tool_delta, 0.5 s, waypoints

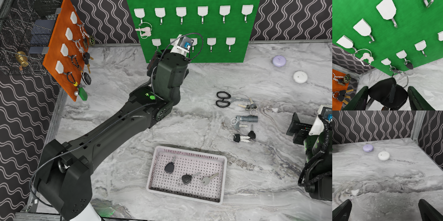R 366 781 343, 22 33 92, 97 4 -25, 90. L -69 611 492, -7 34 94, 83 55 -13, 54. Camera 868, -10 89 45, 99 11 0

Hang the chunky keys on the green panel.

R500500500 L536435491549521430496
